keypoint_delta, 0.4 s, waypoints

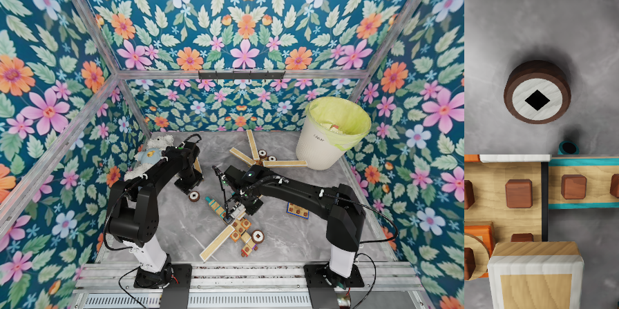R 57 697 271, -3 100 2, -70 -4 71, 31. L -178 710 365, 0 100 0, 59 0 80, 51. Camera 799, 0 78 62, 100 0 0

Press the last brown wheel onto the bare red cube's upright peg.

R501515499489498515533503471 L499500500500501504495500496
